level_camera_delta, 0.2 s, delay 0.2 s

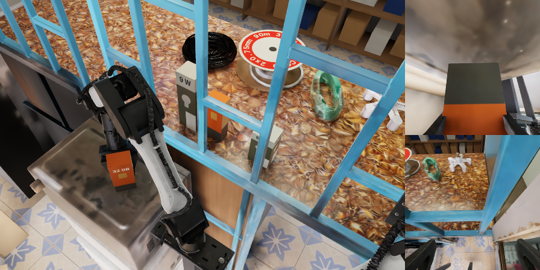R 399 503 235, 49 55 68, 81 0 -59, 94. L -232 792 497, 9 86 -51, 96 6 27, 55. Camera 828, 0 78 63, 100 0 0

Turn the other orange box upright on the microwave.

R500500500 L510494486492501495495
